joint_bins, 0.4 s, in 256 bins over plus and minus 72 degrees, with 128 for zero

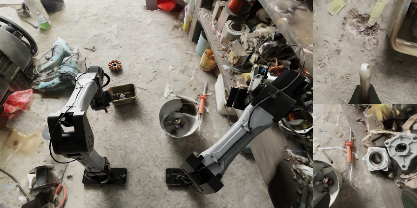R joints -48 76 100 -82 -19 -27, 228 -361 330, 58 -15 -80, -27 -96 -1, 92. L joints 5 96 75 -66 -2 -24, 311 218 106, 6 3 -100, 48 -88 0, 11. Camera -93 -34 858, 49 -1 -87, 1 -100 2

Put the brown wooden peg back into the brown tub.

128 128 128 128 128 128 255 123 137 139 125 130 128 16
